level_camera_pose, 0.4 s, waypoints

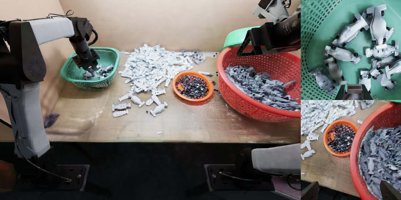R 307 253 373, -17 87 47, 97 6 24, 87. L -292 482 553, -7 98 18, 78 -6 62, 22. Camera 549, 0 80 60, 100 0 0
R577563343483587547597506524087 L427621388493598518578494562022

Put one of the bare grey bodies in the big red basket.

R550566346437570533558514580086 L451596385531592525582461542015
